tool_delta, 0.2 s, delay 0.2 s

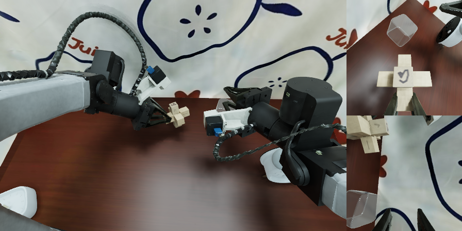R 118 383 287, -46 38 80, -4 -91 41, 37. L -36 450 276, 80 60 7, 36 -40 -84, 19. Camera 552, -3 85 53, 100 4 0

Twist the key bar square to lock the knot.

R443515462500484508499 L551508532517502512481
